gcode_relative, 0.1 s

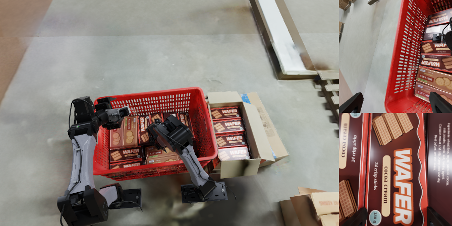R 351 0 185, 52 5 -85, 9 -100 0, 77. L 352 167 545, 67 -44 -60, -72 -20 -66, 91. Camera -86 -44 1294, 47 -2 -88, -7 -100 -1

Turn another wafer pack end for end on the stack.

T1 G91 G1 X0.4 Y0.4 Z-1.8 A-0.2 B0.3 C0.0 S76.7
T2 G91 G1 X0.0 Y0.0 Z0.0 A0.0 B0.0 C0.0 S92.0
